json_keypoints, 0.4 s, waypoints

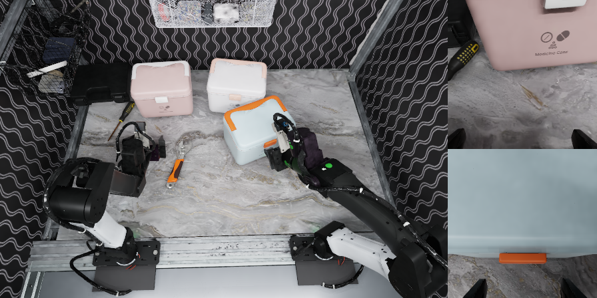R 290 -167 143, 67 27 -69, 38 -92 1, 64. L 384 269 57, 90 -1 -43, -4 -100 -5, 96. Camera -99 17 897, 46 -2 -89, -3 -100 1
{"right": {"points": [209.2, -200.0, 226.0, 274.0, -128.5, 143.1, 306.0, -206.3, 143.8]}, "left": {"points": [275.6, 270.7, 108.2, 381.7, 211.6, 53.5, 386.1, 327.1, 59.7]}}

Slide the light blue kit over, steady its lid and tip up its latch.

{"right": {"points": [227.7, -190.9, 204.8, 296.0, -120.0, 125.1, 326.2, -195.3, 125.2]}}
